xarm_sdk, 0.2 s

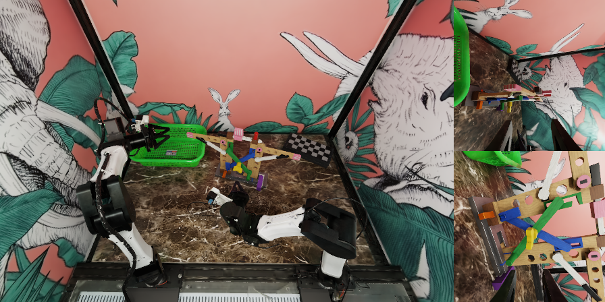R 297 13 152, 98 1 -17, 17 -31 94, 28. L 452 295 300, 50 -85 -14, -9 -21 97, 42. Camera -122 54 879, 64 0 -77, 1 -100 1
right.set_servo_cartesian([297.2, 13.3, 151.7, 100.6, -17.7, 87.4])
right.set_gripper_position(251)
left.set_servo_cartesian([452.3, 294.8, 300.1, 98.1, -10.4, 29.0])
left.set_gripper_position(380)

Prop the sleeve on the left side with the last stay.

right.set_servo_cartesian([296.1, 11.1, 152.5, 100.4, -17.7, 87.2])
right.set_gripper_position(250)
left.set_servo_cartesian([453.2, 294.8, 296.4, 98.3, -9.9, 29.1])
left.set_gripper_position(388)
